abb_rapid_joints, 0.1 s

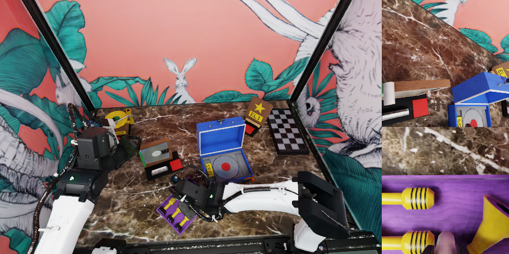R joints 71 101 62 -24 12 23, 173 69 65, 35 35 -87, 70 -71 -1, 16. L joints -8 54 58 -34 12 -40, 303 220 284, 79 -33 -51, 8 -77 63, 27. Camera -86 54 827, 63 -3 -78, -6 -100 -1
T_ROB_R: MoveAbsJ [70.8,100.6,62.3,-23.8,12.2,23.1], vmax, fine, tool0;
T_ROB_R: g_MoveTo 15.9;
T_ROB_L: MoveAbsJ [-8.1,54.3,57.5,-34.2,12.0,-40.1], vmax, fine, tool0;
T_ROB_L: g_MoveTo 26.6;

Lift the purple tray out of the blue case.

T_ROB_R: MoveAbsJ [70.8,102.6,60.6,-22.3,12.0,23.2], vmax, fine, tool0;
T_ROB_R: g_MoveTo 0.0;
T_ROB_L: g_MoveTo 26.2;
